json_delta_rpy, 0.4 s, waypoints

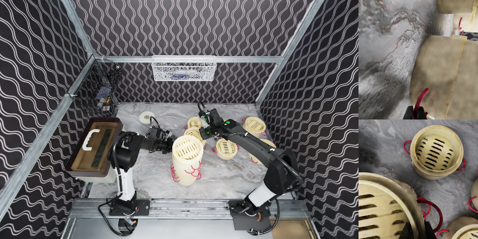R 362 -86 169, 48 23 -85, 42 -91 -1, 15. L 332 64 27, 8 -88 -47, 7 -47 88, 6. Camera -115 57 895, 62 0 -79, 0 -100 0

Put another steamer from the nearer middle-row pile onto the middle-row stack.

{"right": {"position": {"x": 4.4, "y": 2.1, "z": 1.0}, "rotation": {"roll": 0.2, "pitch": -1.9, "yaw": -1.0}, "grip": 0.00}, "left": {"position": {"x": 0.1, "y": 0.1, "z": -0.1}, "grip": 0.05}}
